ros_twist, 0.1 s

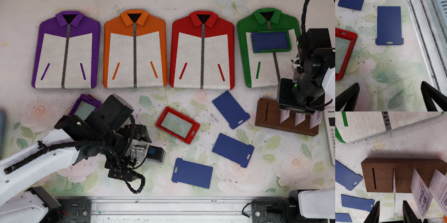R 261 -301 93, -1 0 -100, -19 -98 0, 33. L 133 72 63, -14 -53 -83, -97 23 2, 89. Camera 1 -2 872, 30 1 -95, 0 -100 -1

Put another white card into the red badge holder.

right_twist: {linear: {x: 0.000, y: 0.000, z: 0.000}, angular: {x: 0.00, y: 0.00, z: 0.00}}
right_gripper: {position: 0.032}
left_twist: {linear: {x: -0.002, y: 0.000, z: -0.004}, angular: {x: 0.03, y: 0.00, z: 0.01}}
left_gripper: {position: 0.090}
